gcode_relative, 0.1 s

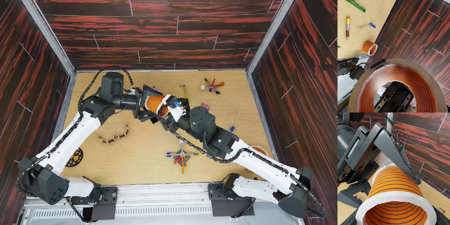R 261 -11 337, 69 69 -21, 72 -68 14, 82. L 282 14 328, 12 -93 -34, 52 -24 82, 88. Camera -108 -8 936, 50 -3 -86, -3 -100 1

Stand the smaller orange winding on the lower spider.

T1 G91 G1 X0.0 Y0.0 Z0.0 A0.0 B0.0 C0.0 S41.0
T2 G91 G1 X-0.8 Y6.0 Z1.6 A0.0 B0.2 C0.1 S88.6
